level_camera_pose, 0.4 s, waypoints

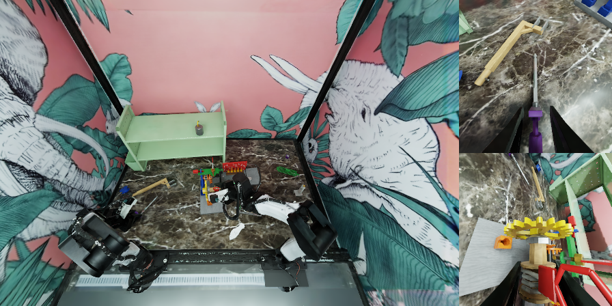R -45 772 393, -77 50 40, -9 -70 71, 48. L -439 846 294, 34 74 58, 87 -1 -50, 38. Camera 891, 2 77 63, 100 -2 0
R489693348423550540491430571048 L390712323534574558587499450038

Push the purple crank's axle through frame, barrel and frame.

R489693348423550540491430571005 L390711324534574558587499451000
